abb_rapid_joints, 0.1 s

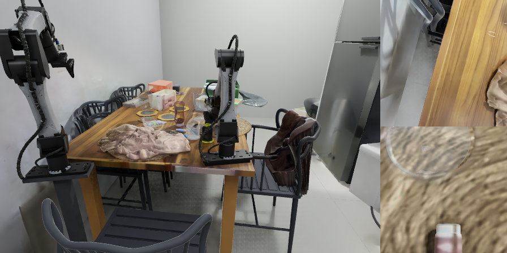R joints -9 97 33 17 -14 -14, 376 -326 18, 68 14 -72, 20 -98 -1, 26. L joints 12 76 98 -85 6 10, 270 347 314, 46 -1 -89, 0 -100 2, 93. Camera -727 -57 451, 92 -14 -37, -15 -99 0
T_ROB_R: MoveAbsJ [-8.8,97.4,33.1,16.5,-14.3,-14.5], vmax, fine, tool0;
T_ROB_R: g_MoveTo 26.3;
T_ROB_L: MoveAbsJ [11.7,76.4,97.7,-84.5,6.3,10.2], vmax, fine, tool0;
T_ROB_L: g_MoveTo 93.2;

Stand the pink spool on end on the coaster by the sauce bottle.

T_ROB_R: MoveAbsJ [-8.9,97.6,33.7,15.7,-13.5,-14.5], vmax, fine, tool0;
T_ROB_R: g_MoveTo 20.4;
